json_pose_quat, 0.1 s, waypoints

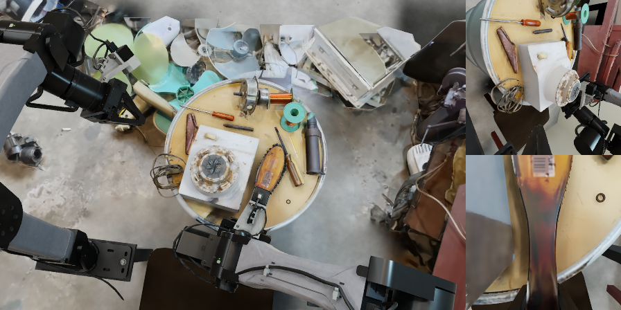R 101 -46 31, 36 -11 -93, -26 -96 1, 29. L 276 192 176, -10 -69 -71, -9 -71 70, 0. Camera 53 -21 822, 26 3 -97, 12 -99 0
{"right": {"position": [0.101, -0.046, 0.031], "rotation": [0.031, 0.973, -0.129, 0.189], "gripper": 0.029}, "left": {"position": [0.276, 0.192, 0.176], "rotation": [0.378, 0.923, -0.059, -0.030], "gripper": 0.000}}

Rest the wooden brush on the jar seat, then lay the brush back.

{"right": {"position": [0.114, -0.042, 0.026], "rotation": [0.034, 0.968, -0.134, 0.211], "gripper": 0.001}, "left": {"rotation": [0.378, 0.924, -0.054, -0.029], "gripper": 0.001}}
